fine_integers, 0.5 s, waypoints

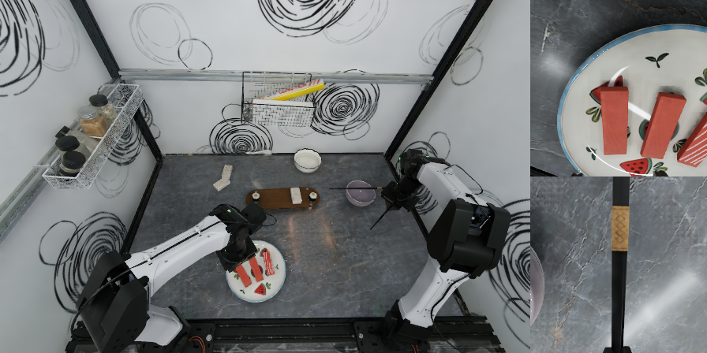R 376 -403 105, 7 -5 -100, -75 -66 -2, 5. L 187 136 99, -1 0 -100, 54 -84 0, 40. Camera -57 67 800, 64 -2 -77, -1 -100 1
37557,-40301,10541,28448,-12904,1353,491,18678,13632,9908,-30150,-8820,111,4022

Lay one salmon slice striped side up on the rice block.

43948,-36316,12519,22932,-19907,1540,0,18728,13882,6390,-30142,-8879,98,3974
